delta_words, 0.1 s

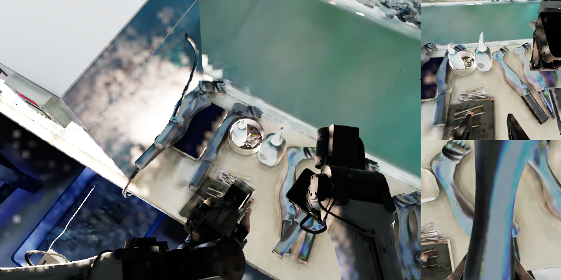R 200 648 153, 11 98 17, 78 2 -62, 38. L 49 612 136, 52 53 67, 79 0 -61, 42. Camera 756, 0 91 41, 100 0 0

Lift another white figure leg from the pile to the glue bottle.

R right 24 down 2 near 28 tipaway 1 ccw 2 tipright 3 close 38 L left 24 down 25 away 27 tipnear 4 ccw 3 tipleft 2 close 1
